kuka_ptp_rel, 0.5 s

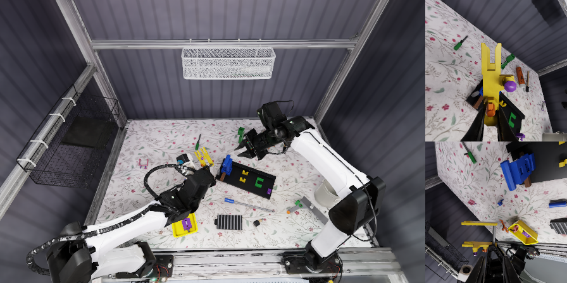R joints 26 96 97 -60 -29 80, 329 -47 255, 17 63 -75, -65 -50 -57, 24. L joints -53 67 42 -5 -34 -60, 285 80 204, 88 -24 -41, 7 -79 61, 16. Camera -123 62 872, 63 -1 -78, -2 -100 0

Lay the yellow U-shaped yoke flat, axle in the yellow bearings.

R: GRIP(24.0)
L: PTP_REL {A1 -0.03, A2 6.29, A3 0.02, A4 14.50, A5 4.07, A6 2.46}
L: GRIP(0.0)
